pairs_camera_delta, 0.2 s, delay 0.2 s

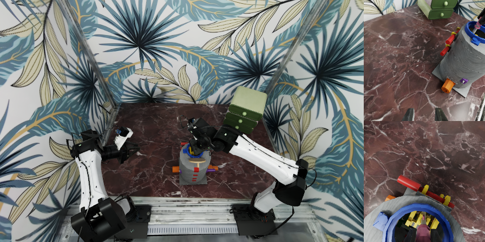R 67 110 723, -26 19 95, 88 -36 31, 13. L -213 124 705, 72 -5 69, 61 50 -61, 20. Camera 890, 2 -61 -79

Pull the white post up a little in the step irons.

R: position x=+1 y=-1 z=-4 rotation rx=+1.5 ry=-11.2 rz=-13.6 grip=-3 | L: position x=+0 y=+0 z=+0 grip=+1
